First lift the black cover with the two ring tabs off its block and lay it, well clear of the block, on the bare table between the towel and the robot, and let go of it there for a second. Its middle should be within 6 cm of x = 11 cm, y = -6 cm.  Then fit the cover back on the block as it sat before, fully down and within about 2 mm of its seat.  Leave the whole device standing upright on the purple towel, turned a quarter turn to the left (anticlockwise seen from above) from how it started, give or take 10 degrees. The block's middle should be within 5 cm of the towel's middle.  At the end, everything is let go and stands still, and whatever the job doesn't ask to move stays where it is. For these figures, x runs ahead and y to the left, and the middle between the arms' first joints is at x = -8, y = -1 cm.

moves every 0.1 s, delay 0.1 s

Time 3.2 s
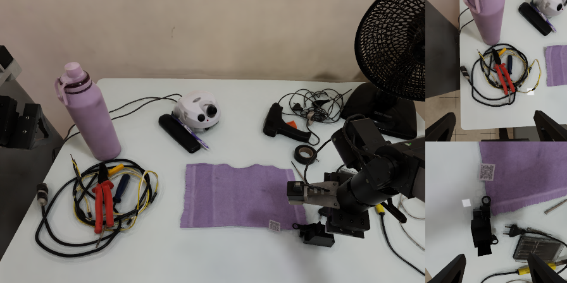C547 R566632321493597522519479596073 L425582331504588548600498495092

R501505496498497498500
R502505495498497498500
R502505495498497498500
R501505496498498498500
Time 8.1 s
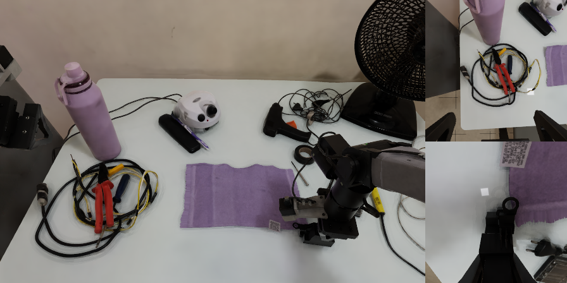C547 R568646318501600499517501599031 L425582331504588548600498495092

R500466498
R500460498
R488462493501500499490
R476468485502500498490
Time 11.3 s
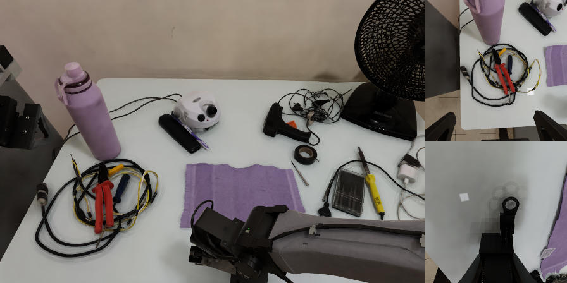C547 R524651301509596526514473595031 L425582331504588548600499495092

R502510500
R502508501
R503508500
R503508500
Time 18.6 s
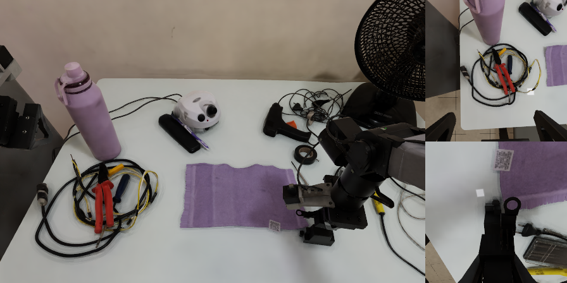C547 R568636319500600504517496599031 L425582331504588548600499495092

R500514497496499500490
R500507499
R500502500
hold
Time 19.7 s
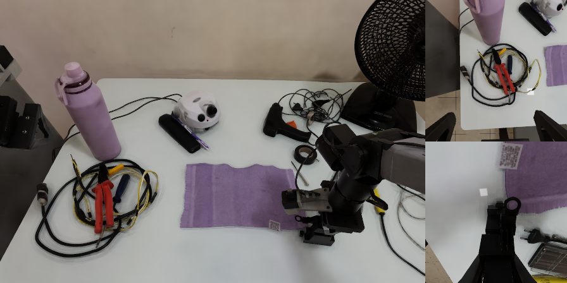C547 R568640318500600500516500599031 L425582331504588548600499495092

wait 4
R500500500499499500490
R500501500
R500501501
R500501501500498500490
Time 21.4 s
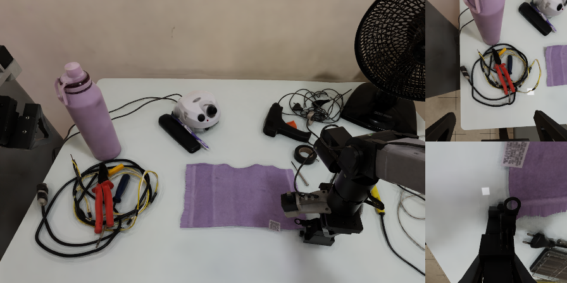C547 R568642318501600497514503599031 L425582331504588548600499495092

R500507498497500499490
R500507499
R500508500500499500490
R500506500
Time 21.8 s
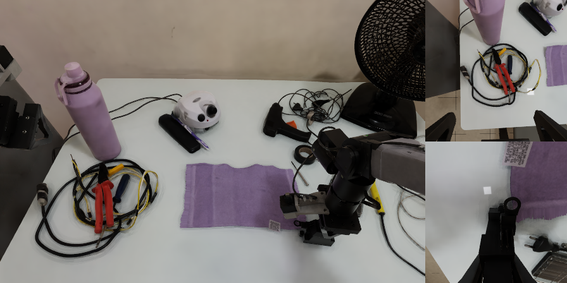C547 R568645318501600495514505599031 L425582331504588548600499495092

R500507499502499501490
R500507500502498501490
R500506500502498502490
R500504501503499502490
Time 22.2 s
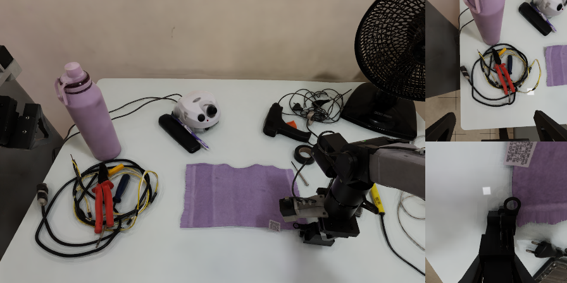C547 R568647318501600496513504599031 L425582331504588548600499495092

R499502501
hold
hold
R500500500500500500490
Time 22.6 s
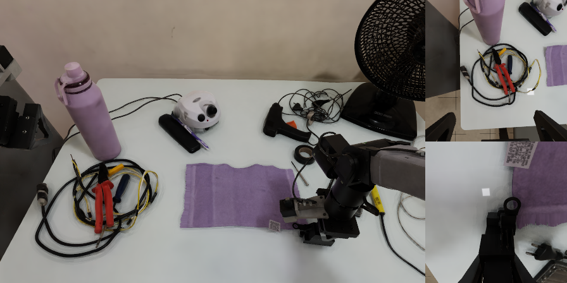C547 R568647318499600497512503599031 L425582331504588548600499495092

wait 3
R500500500500500500540
R500500500500500500540
R500500500500500500540
R500499499499500500525
R500499499499500500520
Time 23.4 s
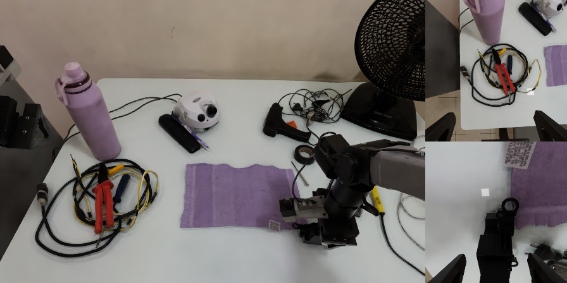C547 R568648318499600497512503599078 L425582331504588548600499495092

R500499499499500500509
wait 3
R501495499
R501491499
R501481499
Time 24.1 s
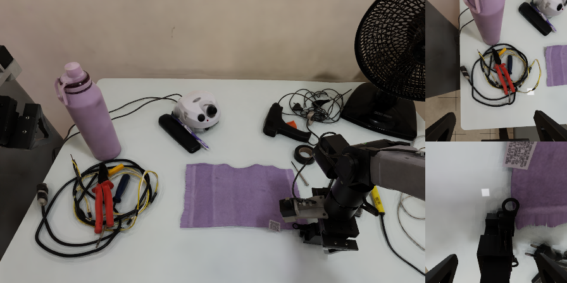C547 R568648318499600497512503599092 L425582331504588548600499495092

R500472501
R500474502501523499500
R500480500501547498500
R500486498500567498500
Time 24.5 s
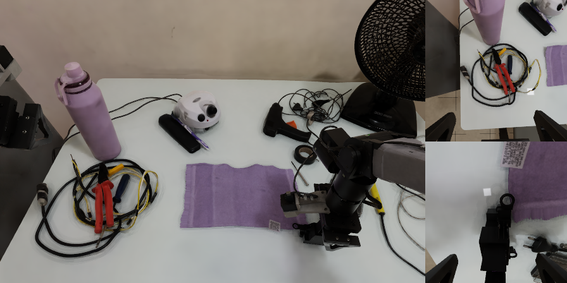C547 R568644318500600495525505597092 L425582331504588548600499495092

R500488500501577497500
R499488502502582497500
R499489503502585497500
R499489504503586497500
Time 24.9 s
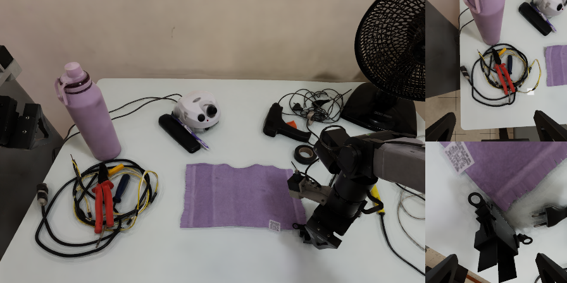C547 R568643317500600493583504555092 L425582331504588548600499495092

R499489505503587496500
R498490501508564498500
R496490497513541498500
R495493492521522498500
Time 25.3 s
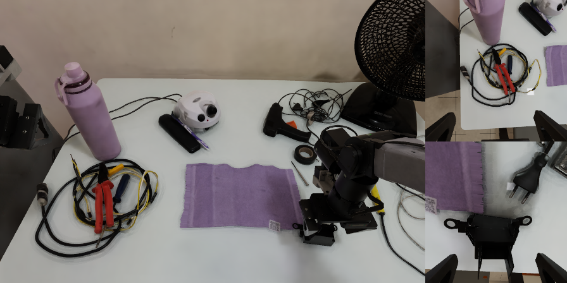C547 R568643316499600495600500493092 L425582331504588548600499495092

R494496491526512496500
R497504499526508495500
R500509509525507495500
R503515519519507496500
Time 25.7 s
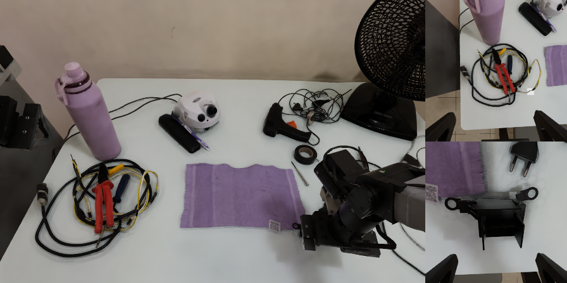C547 R565645308501599510599500488092 L425582331504588548600499495092

R504516523515506497500
R504512526513506497500
R504509522511505497500
R504509518509504497500
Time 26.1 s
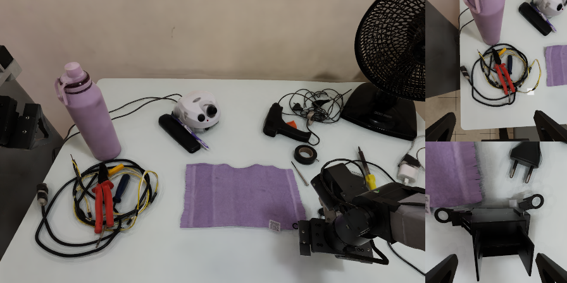C547 R565650311502599517599501486092 L425582331504588548600499495092

R505508516508504497500
R505508515507504497500
R506508514507504497500
R506508514507504497500
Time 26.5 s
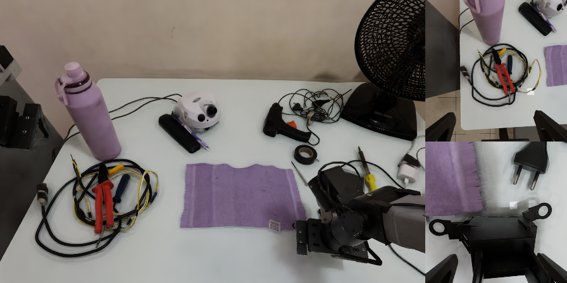C547 R565653312501598518599501486092 L425582331504588548600499495092

R506508513506504497500
R506507513506503497500
R506504512506503497500
R506501511506503497500
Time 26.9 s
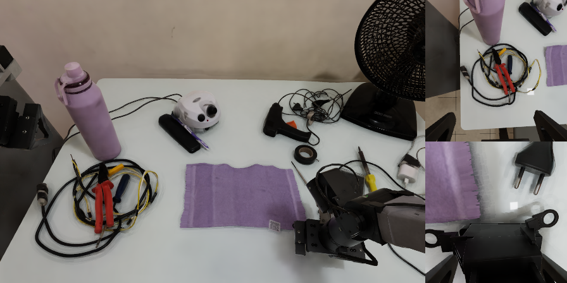C547 R565655313501598519599501485092 L425582331504588548600499495092

R506500510506503497500
R506500509505503496500
R506500508505503496500
R506500508505503496500
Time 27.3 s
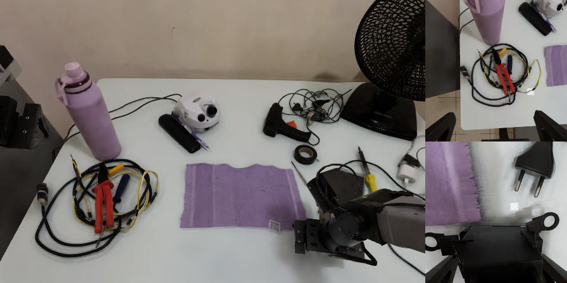C547 R565655314502598519599501485092 L425582331504588548600499495092

R505500507505502497500
R504500505503502498500
R502499503
R501499502
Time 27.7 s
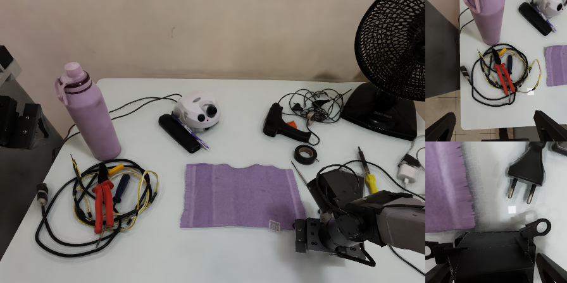C547 R566656315505597523599499484092 L425582331504588548600499495092

hold
hold
hold
hold
R499499500500500500460
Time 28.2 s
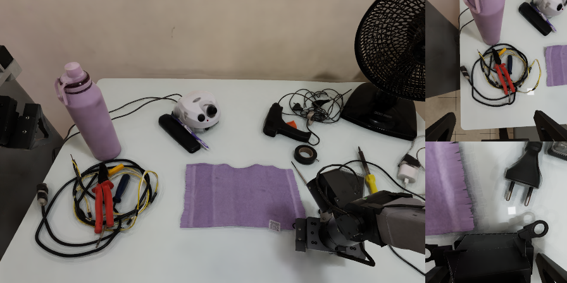C547 R567656315505597523599499483092 L425582331504588548600499495092

R499499500500500500460
R499499500500500500460
R499500500500500500460
R499499500500500500460
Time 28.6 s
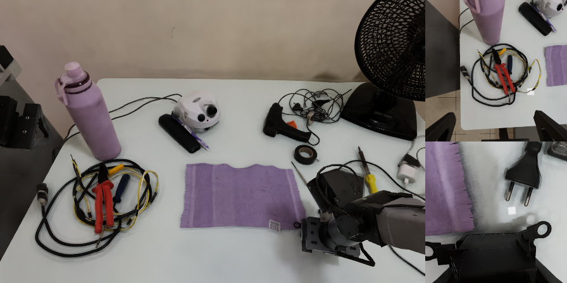C547 R567656316505597524598499483065 L425582331504588548600499495092

R499499500500499500460
R500500500
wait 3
R499487500
R499474500
R495460504501496500490
R491448510503493501490
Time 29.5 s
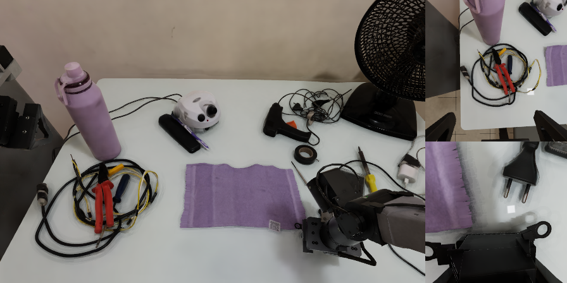C547 R567654315506597521598498483065 L425582331504588548600499495092

R484459515503485500490
R479474516502478499490
R477488515500473499490
R475495517499471499490
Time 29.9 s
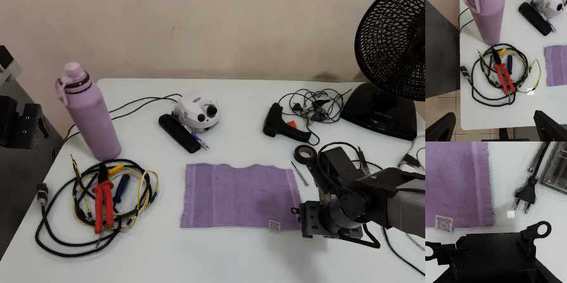C547 R563643320504597526600497497065 L425582331504588548600499495092

R472495520501470500490
R469493522502469501490
R467491525503468502490
R465490529504468503490
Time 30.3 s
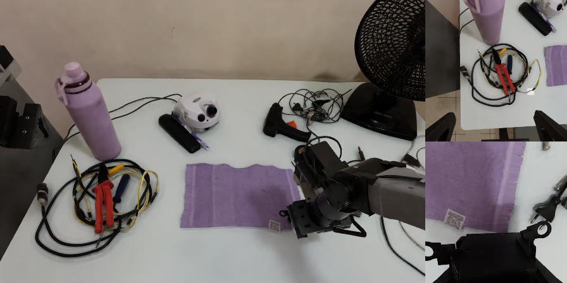C547 R558645323502597523598494520065 L425582331504588548600499495092

R465490529505468504490
R464491529505468505490
R463491529505468505490
R462490529506468505490
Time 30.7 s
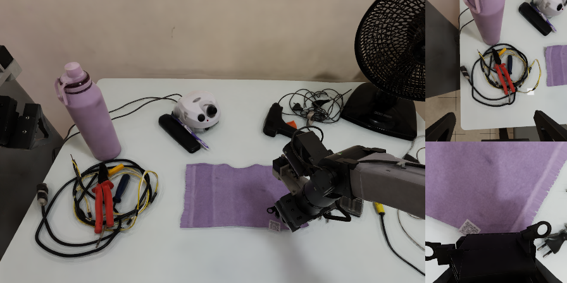C547 R551645330496598521587493548065 L425582331504588548600499495092

R462490529506467505490
R462490528506467506490
R462490528505467506490
R462491527505467506490
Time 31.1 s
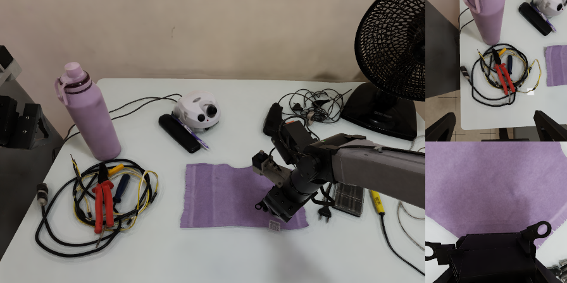C547 R544645337489597521571492570065 L425582331504588548600499495092

R462490525504467506490
R462491522503467506490
R463492520502467506490
R464493517501467506490
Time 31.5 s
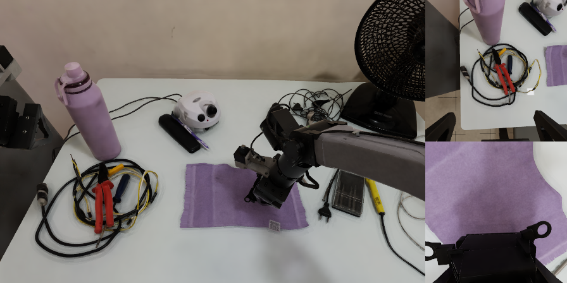C547 R537645345483596521552491585065 L425582331504588548600499495092

R466499513499468505490
R469505510498470505490
R475504503497477505490
R482507497496484504490
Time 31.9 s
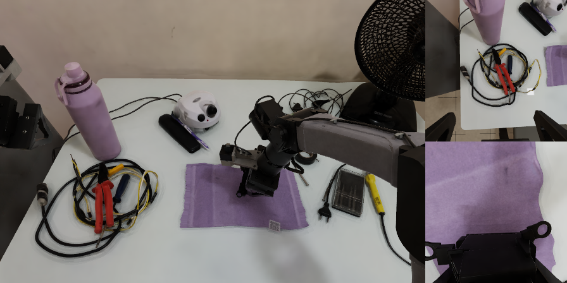C547 R530647352477596515526491596065 L425582331504588548600499495092

R487507493495490504490
R487508495495493504490
R487508496495495504490
R487506497495495504490
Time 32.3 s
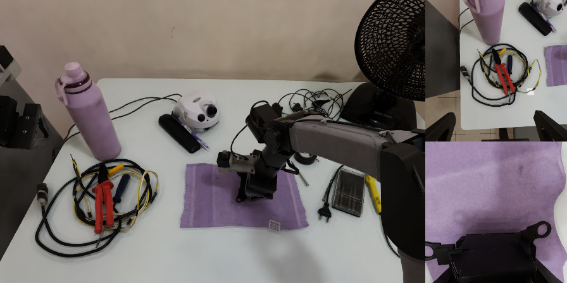C547 R531651350479597511521494598065 L425582331504588548600499495092

R487502497496496505490
R487499498497496506490
R487498497498496506490
R487498497497496506490
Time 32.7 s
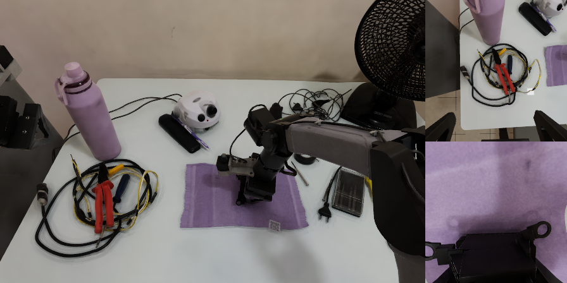C547 R531653350480598509521496598065 L425582331504588548600499495092

R487499497497496505490
R488500497497496505490
R488500497497496505490
R488500497497497505490
R488500497497497505490
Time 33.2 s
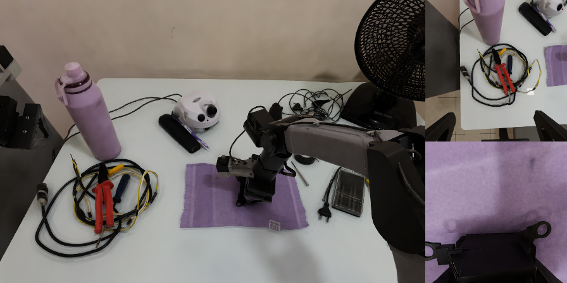C547 R531655350480598508520497598065 L425582331504588548600499495092

R487500497497497505490
R487499497497497505490
R488499497497497505490
R488499497497497505490
R488499497497497505490
R490499497498497505490
R493499496498497503490
